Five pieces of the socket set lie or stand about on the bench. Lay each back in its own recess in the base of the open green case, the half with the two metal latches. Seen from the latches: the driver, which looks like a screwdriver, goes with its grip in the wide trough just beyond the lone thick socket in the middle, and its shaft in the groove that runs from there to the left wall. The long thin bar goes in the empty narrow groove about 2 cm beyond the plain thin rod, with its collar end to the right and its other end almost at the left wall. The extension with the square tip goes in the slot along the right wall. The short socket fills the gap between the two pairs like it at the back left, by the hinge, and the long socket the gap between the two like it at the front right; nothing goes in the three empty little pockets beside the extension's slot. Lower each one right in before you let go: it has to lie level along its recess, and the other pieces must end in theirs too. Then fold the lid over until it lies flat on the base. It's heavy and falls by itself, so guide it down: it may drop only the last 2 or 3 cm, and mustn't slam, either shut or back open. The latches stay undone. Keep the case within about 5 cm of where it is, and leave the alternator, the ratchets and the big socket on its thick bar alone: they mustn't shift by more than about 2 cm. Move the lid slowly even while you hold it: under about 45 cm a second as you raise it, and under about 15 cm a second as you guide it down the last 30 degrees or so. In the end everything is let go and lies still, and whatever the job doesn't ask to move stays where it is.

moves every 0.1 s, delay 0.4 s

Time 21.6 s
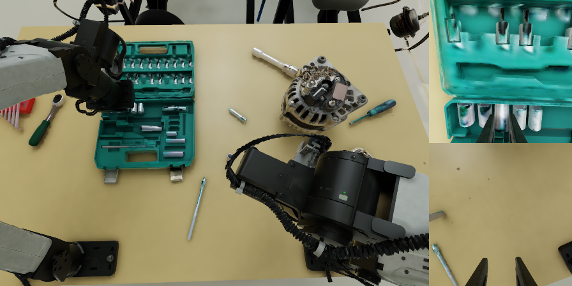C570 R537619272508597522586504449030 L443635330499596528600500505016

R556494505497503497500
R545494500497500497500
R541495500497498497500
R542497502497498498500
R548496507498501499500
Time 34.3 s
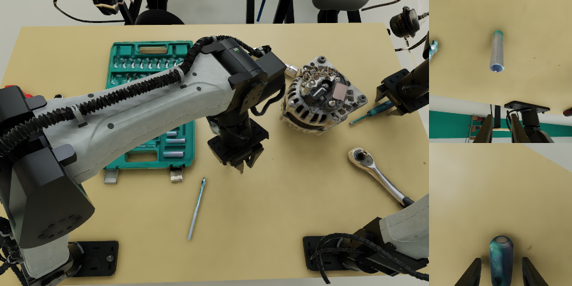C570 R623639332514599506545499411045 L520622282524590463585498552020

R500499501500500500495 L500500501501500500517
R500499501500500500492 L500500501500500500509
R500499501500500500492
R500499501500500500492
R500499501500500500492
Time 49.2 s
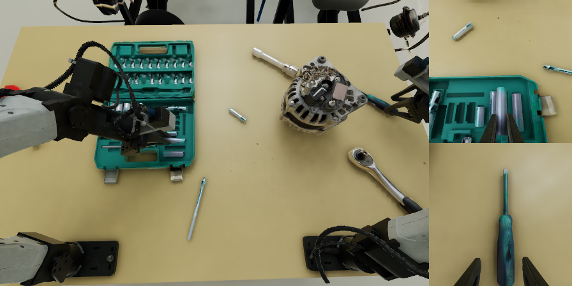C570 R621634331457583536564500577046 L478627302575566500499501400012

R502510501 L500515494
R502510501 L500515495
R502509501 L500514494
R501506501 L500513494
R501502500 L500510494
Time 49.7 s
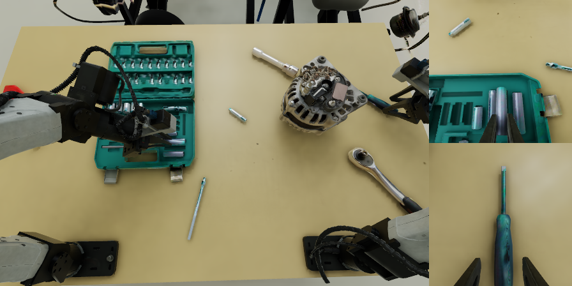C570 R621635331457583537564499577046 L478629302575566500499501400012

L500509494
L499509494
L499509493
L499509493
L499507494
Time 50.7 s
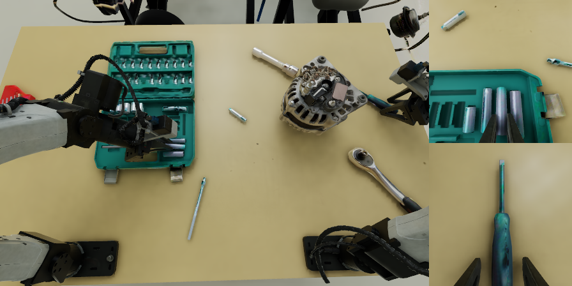C570 R621637331457583537564499577046 L478633301574567500500500400012

R500500500499500500495 L500501499500501500514
R500500500499500500495
R500500500499500500492
R500500500499500500492 L498502499500500502492
R500499500500500500492 L498502498499500502495
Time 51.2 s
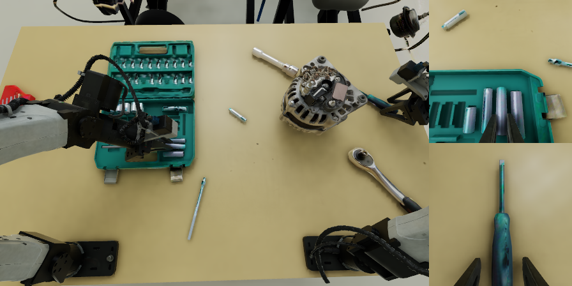C570 R621637331457583537564499577045 L478633301574567500500500400014

R500500500500500500492 L498502498499500501494
R500500500499500500492 L499501498
R500500500499500500492 L499501499
R500500500500500500492
R500499500500500500492
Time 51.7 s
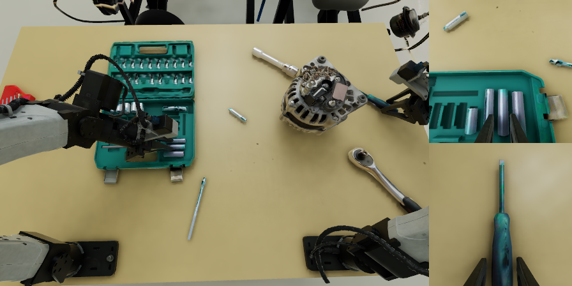C570 R621637331457583537564499577031 L478633301575567501500501400018

R500499500500500500492
R500499500500500500495
R500500500500499500495
R500495500500499500506
R500491500
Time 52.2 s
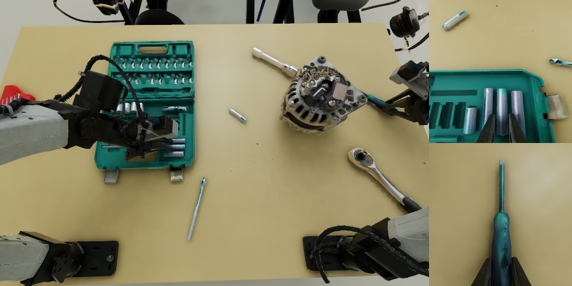C570 R622637331457583537564499576022 L478634301574567501500501400016

R495480504 L500496500
R491470509502498499500 L500493500
R483462515504497499500 L501487500
R474457520506497499500 L501481500
R471454522507496499500 L501476500
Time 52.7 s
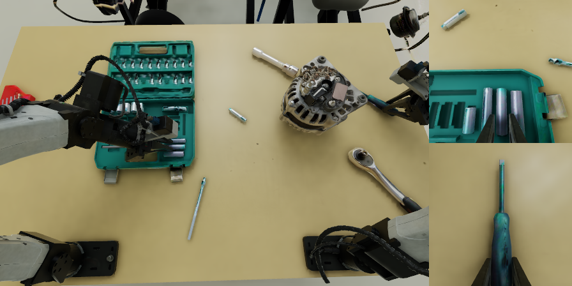C570 R621637331457583536564500576022 L478634301574567500500500400016

R470451524509497498500 L501472499
R470451527510497499500 L502468500502498500500
R468452527511497499500 L504465503504497499500
R475459522510498500500 L504469505504497499500
R474458522510498500500 L506473502503494500500
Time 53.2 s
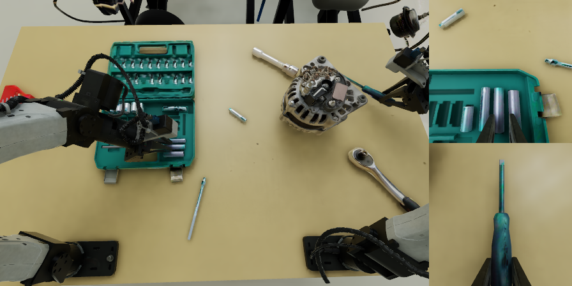C570 R615630336456583534561500579022 L478632300574568498500497400016

R473456525511498500500 L506475499502491501500
R469451529513497500500 L507475497502488502500
R473455524512497500500 L505480497501489501500
R472454523512497500500 L504487494499487502500
R470453523512497501500 L504491492498484503500
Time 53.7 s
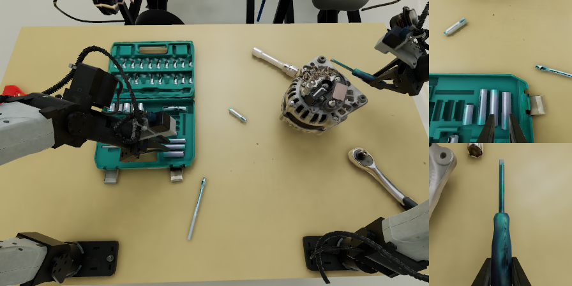C570 R605622343456582535558496581022 L478626298573568500502497400016

R466451525513496501500 L506490490499481503500
R471456520512496501500 L506487497502484501500
R467459517511496501500 L506486502503482501500
R465460515510496502500 L507487503503481501500
R459457517511495502500 L509487499503479501500
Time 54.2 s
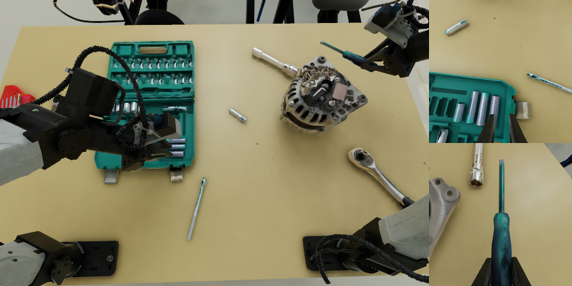C570 R595614351455581538555491583022 L480622293570572505513493401016

R467460515511496502500 L507486503504482500500
R465463512510496502500 L506486505504481499500
R463465510510496502500 L506486505504480499500
R457463511511495502500 L508486500504479500500
R464463510511495502500 L507485504505482498500
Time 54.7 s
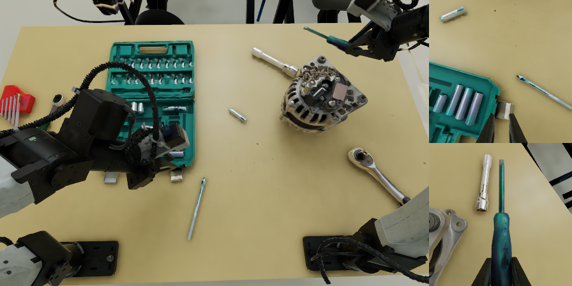C570 R582608357453579539550488586022 L482622286563577512529491405016

R463461511512495502500 L506486504505480498500
R463460513512496502500 L505488503504478499500
R458460513512495503500 L507487498503478500500
R465463512512496502500 L504487502503480498500
R463467511511495502500 L503486503503479498500
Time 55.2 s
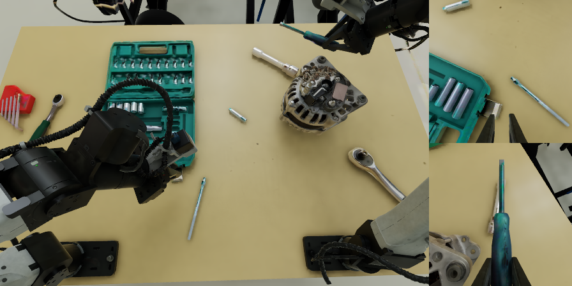C570 R568606358448578535544490589022 L484621283556580520544491411016

R463470512510496502500 L505483503504478498500
R458468514511495503500 L508482499504478498500
R465474513509496503500 L508481504505480497500
R463483510507496502500 L509480506505479497500
R461489509505496502500 L510481504504477497500
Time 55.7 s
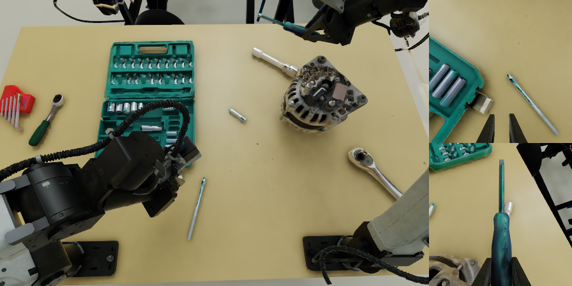C570 R554600359445576534539487591022 L486623278548584526559492419016

R456491508505495502500 L512483500503476498500
R464490507506496502500 L510483504504480497500
R464490504505496502500 L509484504504479497500
R463491504505496502500 L508485502504478498500
R457492503505495502500 L511486498503478498500
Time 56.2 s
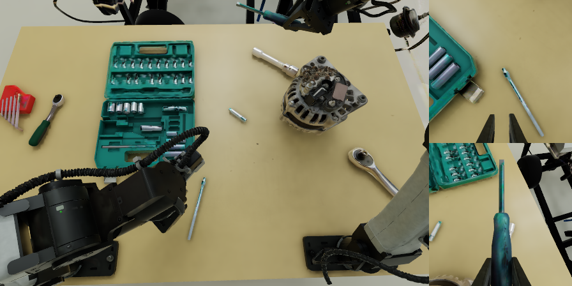C570 R540594360442574534534484593022 L487623272538587533571495430016

R464493503505496502500 L509486502504481497500
R462494501505496502500 L508487502504480497500
R461493502505496503500 L508489500504479498500
R456493502506495503500 L511490496504479498500
R463493504506496503500 L509489500504482497500
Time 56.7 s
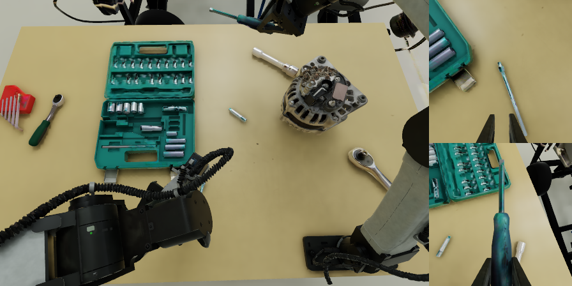C570 R526595358440574528527486595022 L489623268528589536583497444016

R460493502506496503500 L506490502505483497500
R459492503506496503500 L506492503505484497500
R454492503506496504500 L508494500505485498500
R461492503506496504500 L508493502505488497500
R462496499505496503500 L507492505505490497500
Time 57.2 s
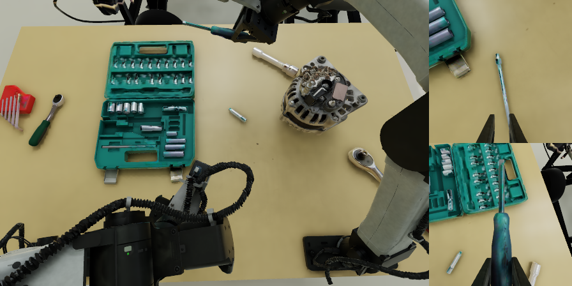C570 R512598353438575522520489597022 L491625264518590539591499460016

R461497498504496503500 L506491507506492496500
R457499496504496502500 L507492507506493497500
R465497497504497502500 L507491507506495497500
R467502491503497502500 L507490507506496496500
R469505488502497501500 L507488507506496496500
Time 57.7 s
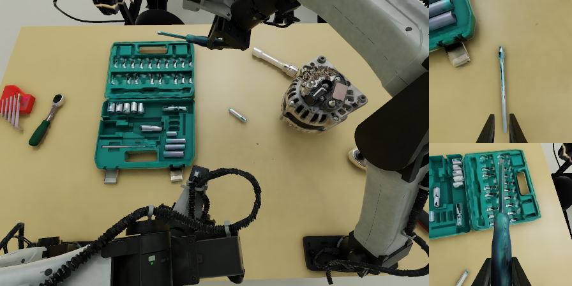C570 R498600350437576517514489598022 L491627262511591539596501470016

R466510485502496501500 L507488507507497496500
R472509490502497501500 L507487507507497496500
R470515487501497500500 L507488508507497496500
R469519487501498500500 L506489507505498497500
R467522484501497500500 L504492506504498498500
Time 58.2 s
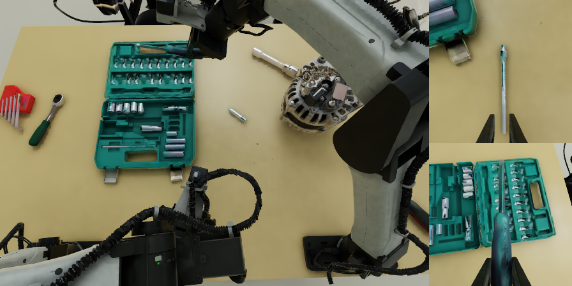C570 R487602344437577513509491599022 L491628261510591539596501473016

R471517488502498501500 L502495503
R468517488503497502500 L500498501
R467516489503498502500
R464519487502497502500
R469516490503498502500
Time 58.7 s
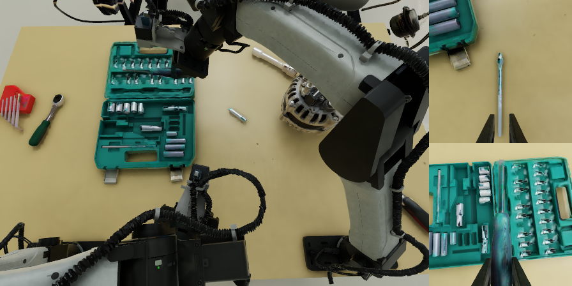C570 R478609335440580506504496600022 L493625263512589544597500475016

R469517490503498502500
R471513494504498503500
R472514496503499504500
R474514496503499504500
R476512499504499504500
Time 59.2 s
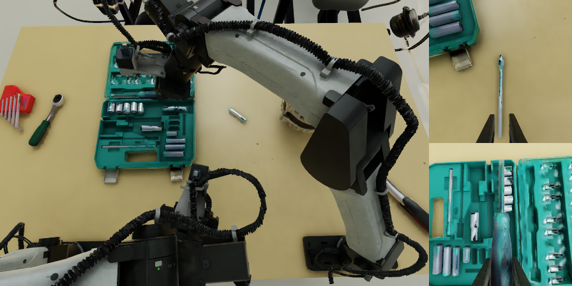C570 R469617326444583499499500600022 L493625263511588545597500476016

R479508502505499505500
R481508504505499505500
R483508505505499505500
R484509504504499504500
R485509503504499504500
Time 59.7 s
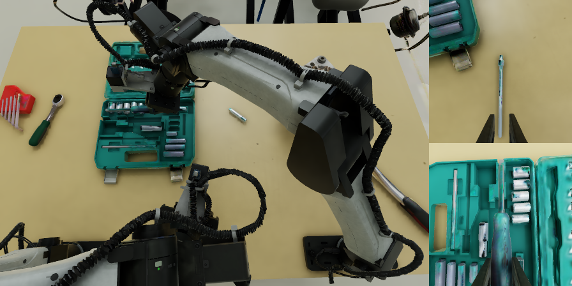C570 R464623321446584496497503600022 L493625263511588545597500476016

R485509503504499505500
R486508504505499505500
R487506505505500505500
R486503506505500505500
R486500506505499506500
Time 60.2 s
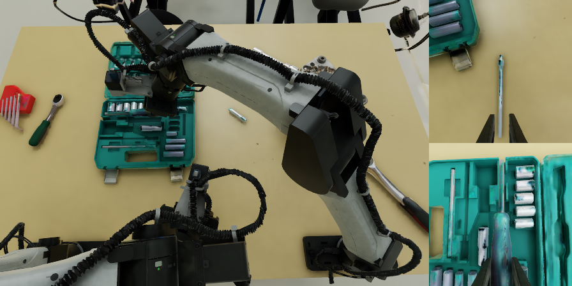C570 R462626320447584496497503600022 L493625263511588545597500476016

R486499506505499506500
R486499505505499505500
R487499505505499505500
R488499504504499505500
R491500504503499504500
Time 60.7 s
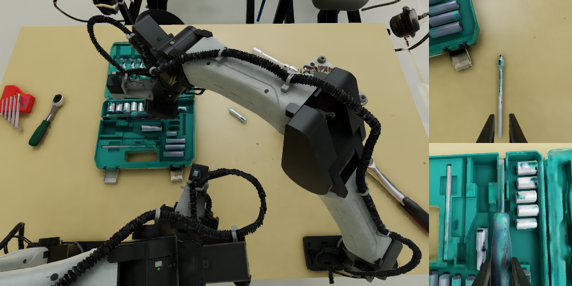C570 R462629320447584496497503600022 L493625263511588545597500476016

R494499504502500503500
R496499504
R498499502
hold
hold
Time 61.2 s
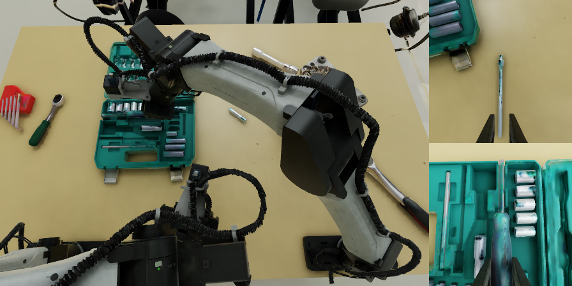C570 R460629320444583498496500600022 L493625263511589545597500476016

hold
hold
R500502499 L500503503500500500515
R499503498 L500506506500501500515
R498508498 L500516510500501500508
R497511497 L501525513
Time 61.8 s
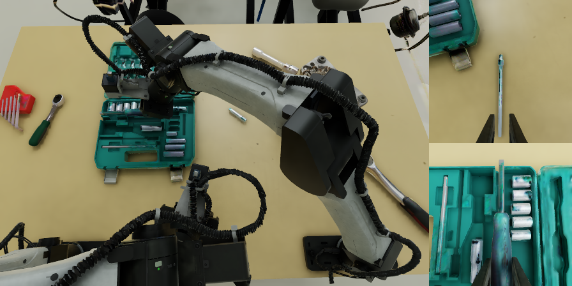C570 R459628321443582499497498600022 L493625263511589545597500476016

R497510497 L499526512
R497508497 L498529510
R497505499 L500526508
R497504499 L500525508
R498504500 L499523507
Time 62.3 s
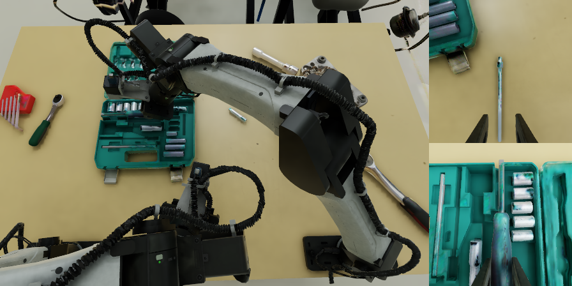C570 R459631321443582499497499600022 L493627265512589545597500475030

R498504499 L499519506
R498504499 L498518505
R499504499 L497518505
R499506499 L496519505
R499506499 L495518504
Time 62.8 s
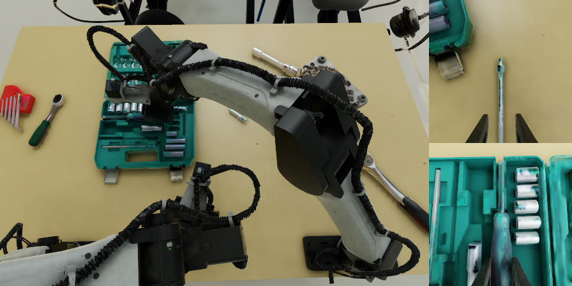C570 R458633321443582499497499600022 L494633266512589544597500474030

R499504500 L495517504
R499503500 L495516504
L495514504
L494513504
L494511504
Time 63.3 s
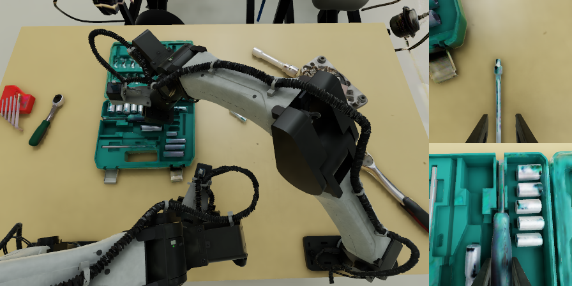C570 R458635321443582499497499600022 L494636267512589544597499474030

L493511504
L493511504
L493511504
L495509503
L498505502
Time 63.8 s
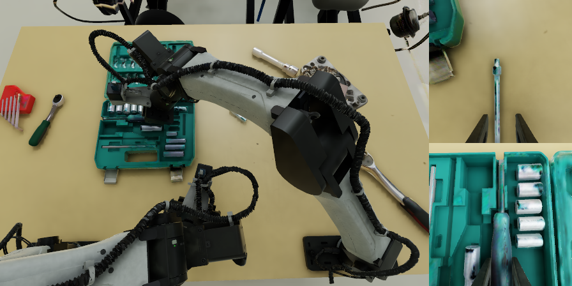C570 R458635321443582499497499600022 L495638267513589545597499474030

hold
hold
hold
hold
hold
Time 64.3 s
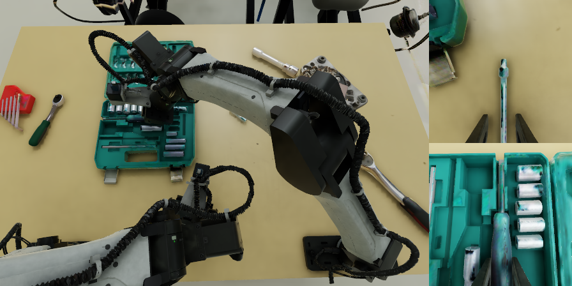C570 R458635321442582499497499600022 L493640268512589545597500475030

R501501499501499500514 L499501499500500501495
L499501500500500501495
L499500499499500501492
R500497500501500500492 L499500499499500501492
R500497500500500500495 L499500499499500501492
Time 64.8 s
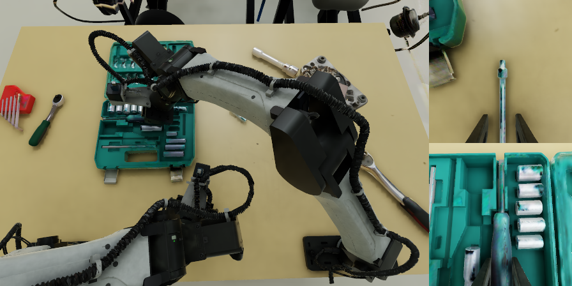C570 R458636321442582499497499600024 L493640268512589545597500474030

R500497500500500500494 L500500499499500500492
R500497500 L501500499500500500492
R500497501 L501500499499500500494
R500497500 L501500499499500500495
R500497500 L501500499499500500495
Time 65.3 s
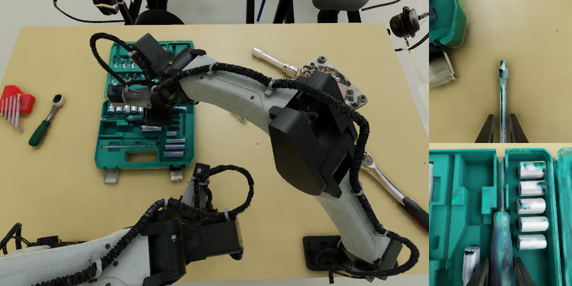C570 R458637320443582499497499600029 L493640268512589545597500474016

R500497500 L501500499499500500495
R500497500 L502500499499500500495
R500497500 L502500499
R500497500 L502500499499500500506
R500497500 L502500499
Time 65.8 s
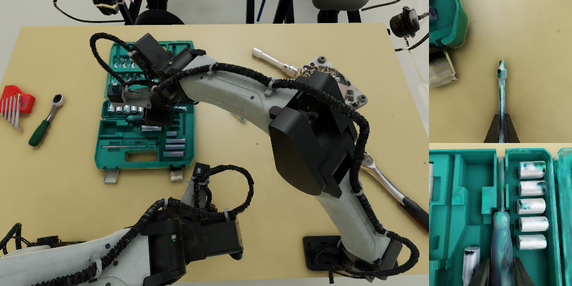C570 R458637320443582499497499600027 L493640268511589545597501475006

R500494500 L502500499
R500491500 L502500499
R500483500 L502500499
R500476500 L502500499
R505469500500501499500 L502494499499503500500
R511465500500503499500 L501489499500506500500
R525466500499508496500 L497475503500512500500
R537464502499512495500 L492462507500517499500
R534467503499512496500 L493461507501516498500
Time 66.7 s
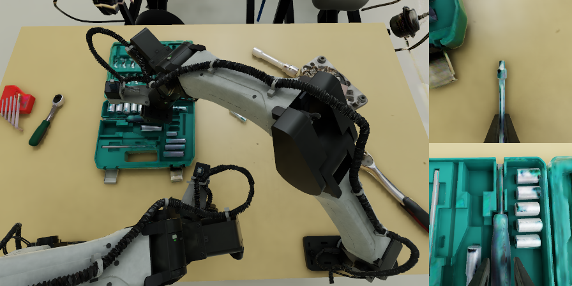C570 R458633321443582499497499600027 L493640268511589545597501475006

R541475505498514496500 L488458512503517498500
R546485507498517494500 L483461515503519500500
R553493505496518492500 L478459519503520501500
R553491507497519493500 L476461521504521500500
R553489507498520493500 L476465520504523500500
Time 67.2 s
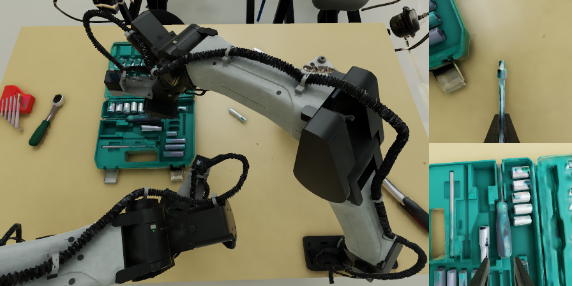C570 R464623320446584502503500600027 L492633270517590540593499463006

R552489506498519493500 L478469519503523500500
R552490506498519493500 L479472519503524499500
R553493504498519493500 L481474518504526499500
R553496503498519492500 L484472518505526497500
R554499502497520492500 L485473519505526496500
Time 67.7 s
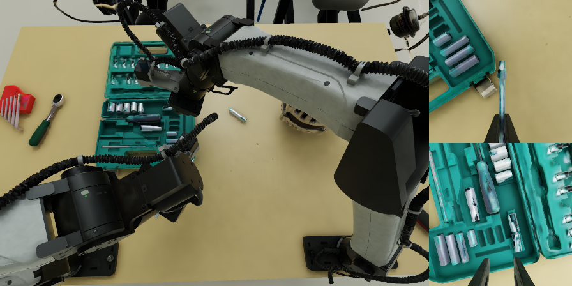C570 R481622322455589509523502597027 L483622278523591535584499446006

R554500503497520492500 L485474520506527496500
R553502502497519492500 L486476519506526496500
R551505501498518492500 L484479521506529496500
R548508500498517493500 L481483524506531496500
R537505499499513495500 L487487519505526496500
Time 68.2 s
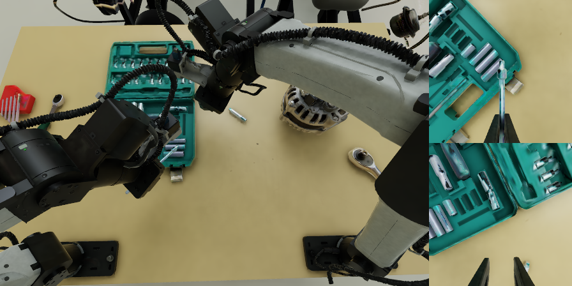C570 R498621324465593515544502590027 L472619287529592527571499429006

R526503500500509496500 L487494517505528497500
R518502501501507498500 L486497518505530497500
R513500500501505499500 L488496517505525497500
R511499500502504499500 L487501518506524497500
R509496502503504500500 L490504514506524497500
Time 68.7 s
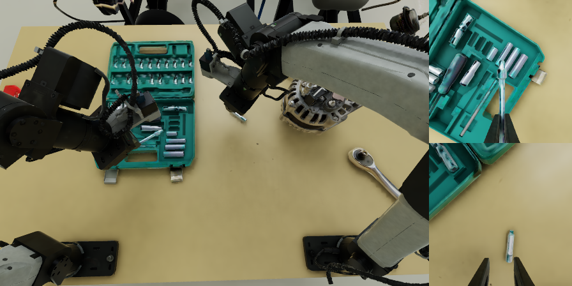C570 R514625325477596516559501580027 L462616297536591519552497414006

R508495502503503500500 L490507515505523497500
R507494502503503501500 L493503512505518497500
R506494503503503501500 L498502508505517497500
R505494503502503501500 L501501506505516497500
R503497504 L501502505504514497500
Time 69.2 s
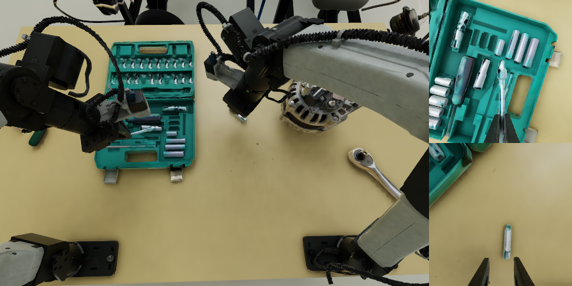C570 R516627324479597515561501579027 L455621304541591509529497404006

R501500502 L501502505504512497500
L501500506504511497500
L502498506504509497500
L503498506504508498500
L503499504504508498500
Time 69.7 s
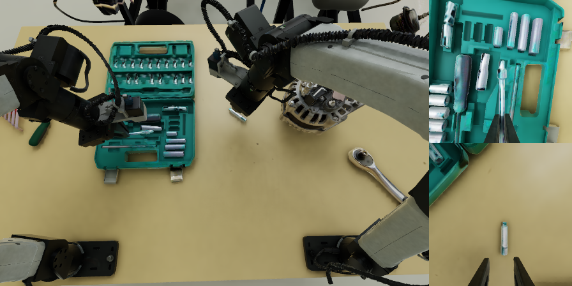C570 R517625325478596518563500577027 L452627306543590502512496401006

L504499505504507498500
L504497505504506498500
L504494506505504497500
L504492506505502497500
L504492506505502497500
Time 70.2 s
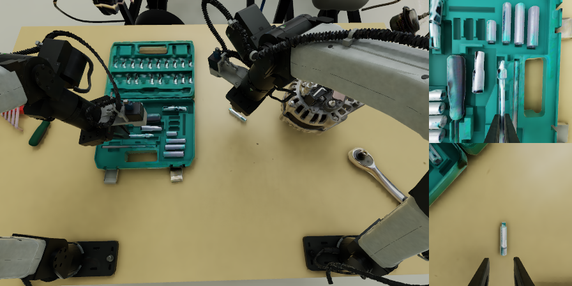C570 R517625325478596518564500577027 L452630306543590497502496400006

L503492506504501498500
L503492505504501498500
L503492505504501498500
L502493504503501498500
L502494504503500499500
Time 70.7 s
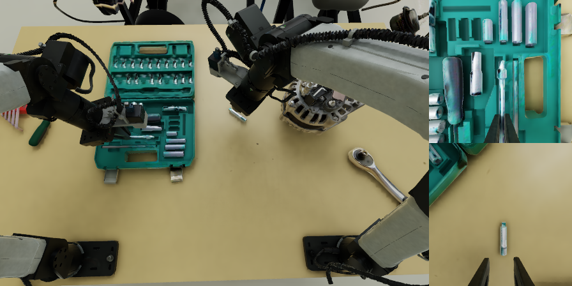C570 R517625325478596518564500577027 L452631306543590496499497400006

L501495503
L500496501
L500496500
L500497500
hold
